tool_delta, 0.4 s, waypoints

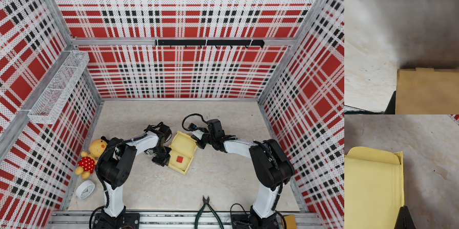R 119 844 503, -60 65 46, 50 -15 86, 1. L -31 883 362, 27 95 -17, 49 2 87, 2. Camera 911, 0 78 62, 100 0 0

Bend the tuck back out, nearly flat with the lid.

R500509498526501529499 L498501499500499502498
